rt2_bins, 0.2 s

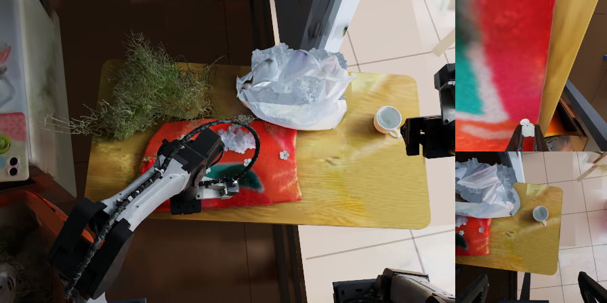R 277 -351 314, 48 2 -87, 2 -100 -1, 93. L 243 106 32, -8 7 -99, -100 -3 8, 14. Camera 4 30 1124, 31 -2 -95, -8 -100 0

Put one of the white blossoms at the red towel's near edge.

0 128 128 128 128 128 128 0 128 128 125 128 128 126 228
